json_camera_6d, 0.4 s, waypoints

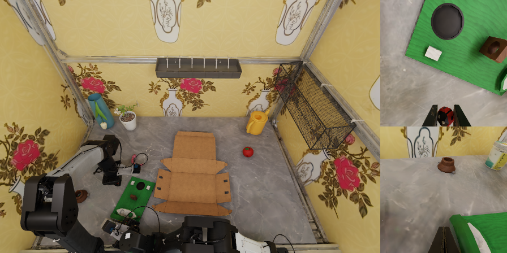R -304 387 720, -83 -17 53, 46 -76 46, 0. L -321 249 809, 3 72 70, 19 68 -71, 16. Camera 845, 1 -66 -75
{"right": {"position": [-0.304, 0.387, 0.720], "rotation": [-0.327, -0.622, -0.711, 0.456, -0.763, 0.457], "gripper": 0.000}, "left": {"position": [-0.321, 0.249, 0.809], "rotation": [0.981, -0.155, 0.113, 0.189, 0.681, -0.707], "gripper": 0.016}}

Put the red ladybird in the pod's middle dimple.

{"right": {"position": [-0.304, 0.387, 0.720], "rotation": [-0.327, -0.622, -0.711, 0.456, -0.763, 0.457], "gripper": 0.000}, "left": {"position": [-0.296, 0.294, 0.763], "rotation": [0.998, -0.050, -0.032, 0.006, 0.628, -0.778], "gripper": 0.001}}
